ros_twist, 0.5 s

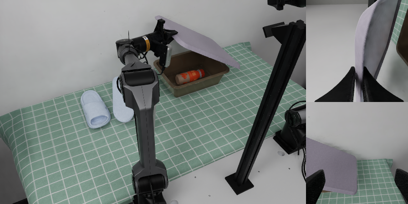R 235 -313 473, 90 -8 -42, -8 -100 0, 100. L 427 -13 317, 21 -97 -9, 0 10 -100, 8. Camera -393 477 872, 65 -32 -69, -44 -90 0

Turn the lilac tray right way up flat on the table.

right_twist: {linear: {x: 0.000, y: 0.000, z: 0.000}, angular: {x: 0.00, y: 0.00, z: 0.00}}
right_gripper: {position: 0.100}
left_twist: {linear: {x: -0.030, y: -0.035, z: -0.003}, angular: {x: -0.09, y: 0.30, z: 0.16}}
left_gripper: {position: 0.000}
